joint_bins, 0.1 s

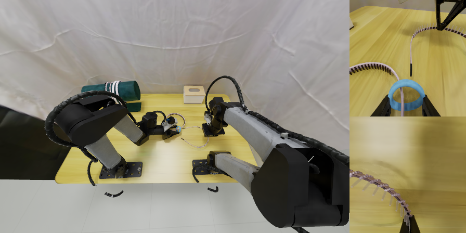R joints -1 65 36 -61 0 -3, 155 -233 45, 1 0 -100, 4 -100 0, 3. L joints -38 103 17 57 38 18, 204 -55 29, 17 -91 -38, -98 -19 1, 40. Camera -58 -28 569, 55 -3 -83, -4 -100 1

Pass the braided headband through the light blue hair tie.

137 127 127 129 128 137 0 128 128 128 128 128 128 0
